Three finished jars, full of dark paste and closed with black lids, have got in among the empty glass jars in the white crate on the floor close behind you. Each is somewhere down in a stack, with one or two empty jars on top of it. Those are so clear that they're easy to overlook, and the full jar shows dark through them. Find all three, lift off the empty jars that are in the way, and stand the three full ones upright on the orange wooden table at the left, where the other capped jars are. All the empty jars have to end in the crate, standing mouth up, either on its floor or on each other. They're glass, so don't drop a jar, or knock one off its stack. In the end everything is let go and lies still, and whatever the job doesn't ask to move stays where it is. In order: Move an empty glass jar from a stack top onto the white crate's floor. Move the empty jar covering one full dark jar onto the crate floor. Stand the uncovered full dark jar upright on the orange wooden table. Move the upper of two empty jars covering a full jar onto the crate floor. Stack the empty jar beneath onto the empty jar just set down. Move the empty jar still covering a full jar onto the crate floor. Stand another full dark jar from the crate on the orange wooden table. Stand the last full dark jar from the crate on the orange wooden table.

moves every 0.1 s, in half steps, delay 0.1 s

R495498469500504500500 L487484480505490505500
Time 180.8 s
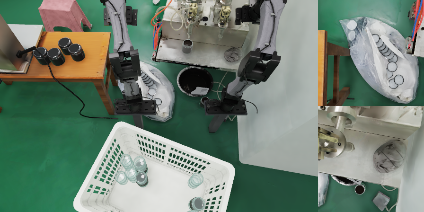C563 R595669442502588548600499499092 L458671443501589545600500497092

R490496437498508500500 L475468457509482508500
R479512401491512503500 L446450436514460511500
R467522375487518504500 L421438417518440511500
R442554368477506506500 L405430394522422512500
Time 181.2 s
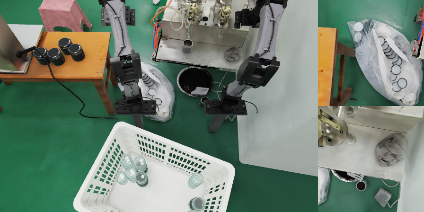C563 R593670435502588547600499497092 L453667439494587549600504507092

R420574375468492507500 L403424382525410510500
R399592403457466503500 L415422372527408511500
R390596430448448497500 L429424368529410511500
R386586446453434490500 L448442392523424506500
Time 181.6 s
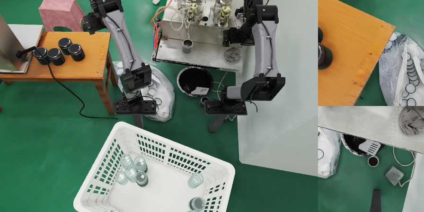C563 R578681418494594534599502511092 L438657424466579551587506549092

R387574448462428487500 L456458413520436503500
R395564435470424485500 L469474446512454500500
R401556424477422482500 L478484464508466499500
R412546412483420483500 L490486476506480501500
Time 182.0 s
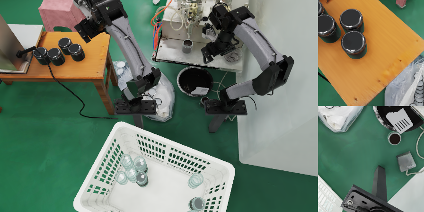C563 R557694409491599508584503555092 L431652413450574545569502573092

R419544405485420481500 L495488481504486501500
R435538395489422482500 L497488483504490501500
R446532389493420483500 L498488486504492501500
R456522379496420489500 L500488486504492503500
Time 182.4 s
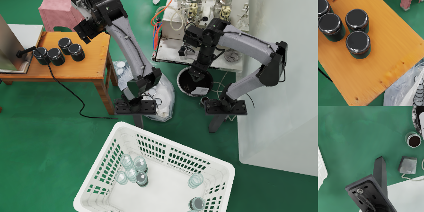C563 R542701393497600497546504589092 L430651412448574544565501576092

R463514372497418493500 L502488488504494503500
R463502362498416502500 L502490488
R458492355497414506500 L502494490
R447472349493416517500 L503496492
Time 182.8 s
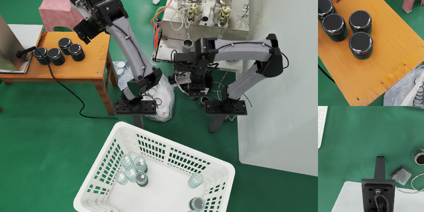C563 R535704370501600496496504600092 L429650411447573543563500577092

R433452346489418527500 L503498494
R429434344482424533500 L503498496
R432428340480428535500
R436424339476434534500
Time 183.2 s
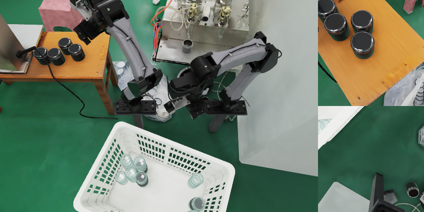C563 R524696342490599490449504586092 L430650410446572543563500578092

R441420338474436536500
R450418345474440534500
R454418352474444534500
R465426374476454530500
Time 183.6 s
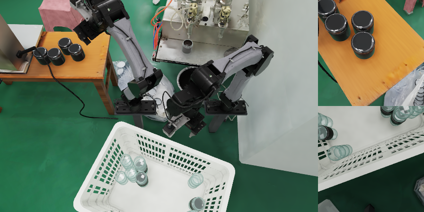C563 R516687321479595476427502568092 L430650410446572543563500578092

R472436394481460527500
R480452426486472520500
R485462445489478516500
R492474464492486511500
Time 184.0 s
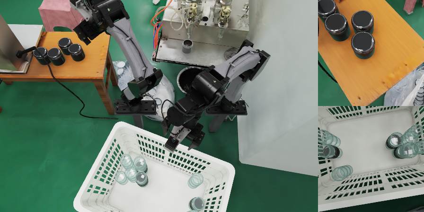C563 R512679307473590465416496555092 L430650410446572543563500578092

R497480473493490507500
R498484477493492505500
R495484481493492505500
R497484481493492505500
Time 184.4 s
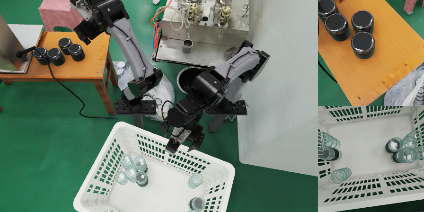C563 R511678306472589464415495553092 L430650410446572543563500578092

R497484481493494505500
R497486483493494503500
R498492487496496501500
R499496492
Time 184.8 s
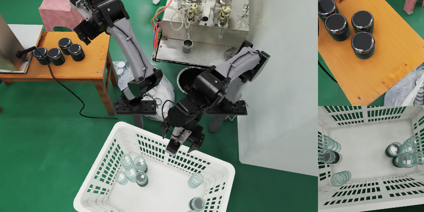C563 R511676304472588461414495551092 L430650410446572543563500578092

hold
hold
hold
hold
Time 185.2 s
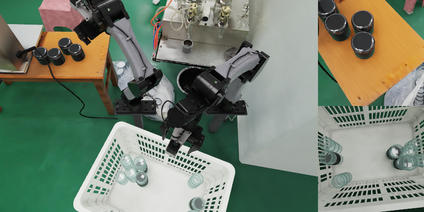C563 R511676303472587460414495550092 L430650410446572543563500578092

R505490505497500508495
R509480506494500513495
R520518499498500510500
R533554496505500505500
R541618485522502492500
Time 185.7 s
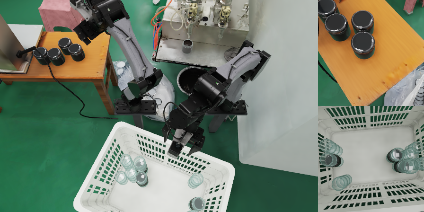C563 R513678301472587459412495548087 L430650410446572543563500578092

R541664475533508483500
R543676473538514478500
R547682476543520477500
R549672484543522477500
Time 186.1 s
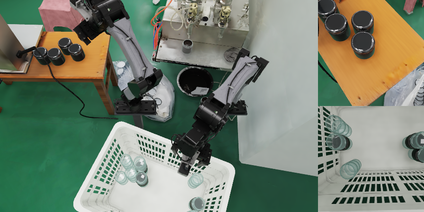C563 R523702295484594471410498543087 L430650410446572543563500578092

R555662489540524479500
R557658489541524477500
R561660488541526475500
R559660490541526477500
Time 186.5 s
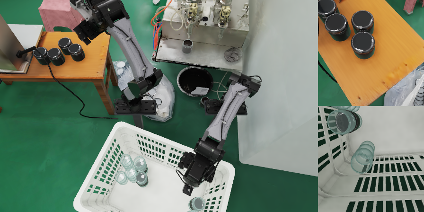C563 R533727288497600491412502547087 L430650410446572543563500578092

R553652489536526480500
R539628497527522486500
R533612508522520490500
R523584520515516494500
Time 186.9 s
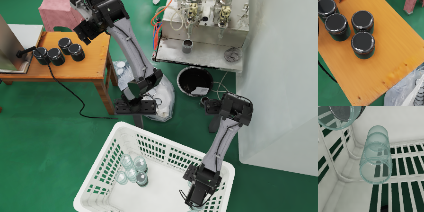C563 R541753285507599508415502553087 L430650410446572543563500578092

R516568525513512496500
R513550531511510498500
R514542537513508496500
R517532542515508494500
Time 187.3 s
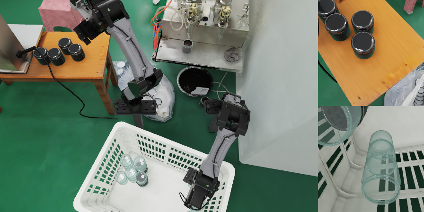C563 R542761283507599507417502555087 L430650410446572543563500578092

R516526539515506494500
R517522542517506495500
R517522543517506495500
R518520546517506495500
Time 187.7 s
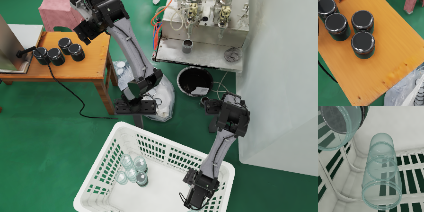C563 R542762283507600506417503556087 L430650410446572543563500578092

R518520546517506495500
R518518546517506495500
R517516543517506495500
R514514539515506494500
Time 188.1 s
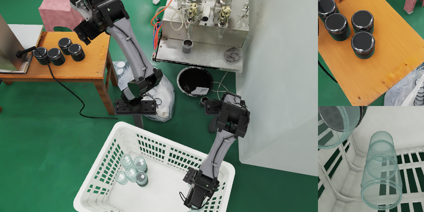C563 R543764284508599507417502556087 L430650410446572543563500578092

R509508530513504496500
R508504524511502498500
R505500519509500497500
R502500513506500499500
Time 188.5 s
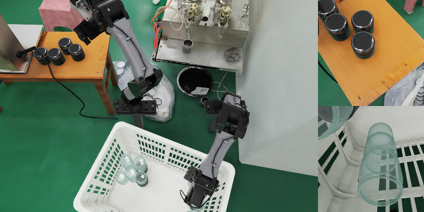C563 R544765287510599511419501558087 L430650410446572543563500578092

R501498508
R499500504
hold
hold
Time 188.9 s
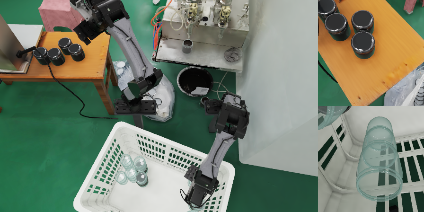C563 R545765288511599513419501558087 L430650410446572543563500578092

hold
R498512498
R496524497496500501500
R498540502
R497552504
R494558497493500503500
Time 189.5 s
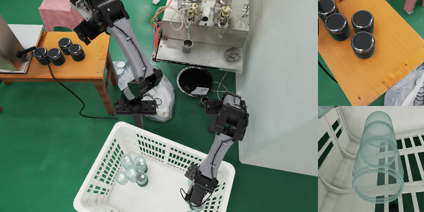C563 R546769291512598516419500558087 L430650410446572543563500578092

R493560491491500505500
R492552486491500505500
R492544486489500504500
R491530484489500506500
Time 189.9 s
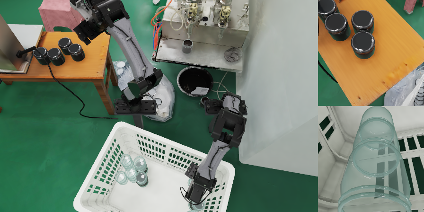C563 R547778294513598518419500558087 L430650410446572543563500578092

R489522482489500506500
R489514480489500504500
R489512480491500505500
R489508482491500505495
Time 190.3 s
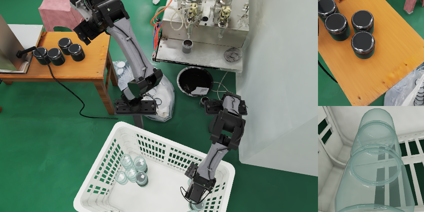C563 R547780294512598517419500558087 L430650410446572543563500578092

R489506482491500505495
R489504482491500505490
R489504482491500505490
R490504486493500503490
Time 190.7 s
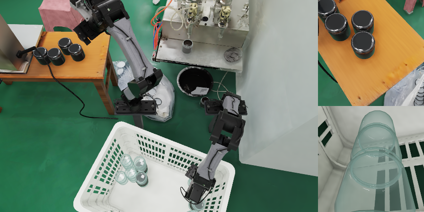C563 R547781293512598516419500558077 L430650410446572543563500578092

R493502491495500503492
R497502495498500502495
hold
hold
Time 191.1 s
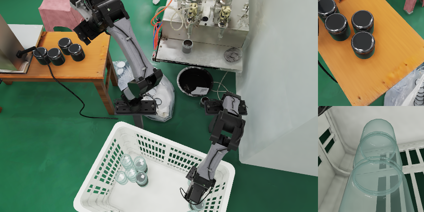C563 R546781291511599513419501558067 L430650410446572543563500578092

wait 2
R500500502500500500495
R500502502500500500495
R500502502500498500490
R500502500500498500490
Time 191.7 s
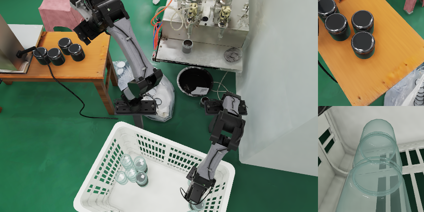C563 R546781291510599513419501558061 L430650410446572543563500578092

R502502502500498500490
R501502504502500498495
R498476500500500500495
R497448493498500502495
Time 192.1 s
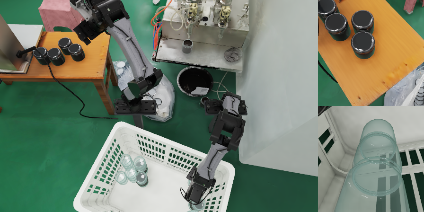C563 R546781292510599513419501558060 L430650410446572543563500578092

R495432491496502499505
R490416488496506497500
R463428481499524496500
R434446472503542494500
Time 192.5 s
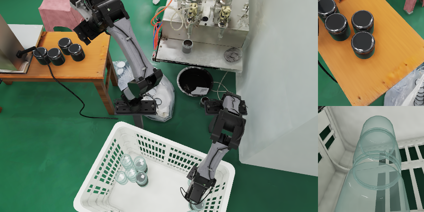C563 R546779292511598514419501559060 L430650410446572543563500578092

R402468455499560496500
R398494454499572496500
R425540463499580492500
R448566461498586489500
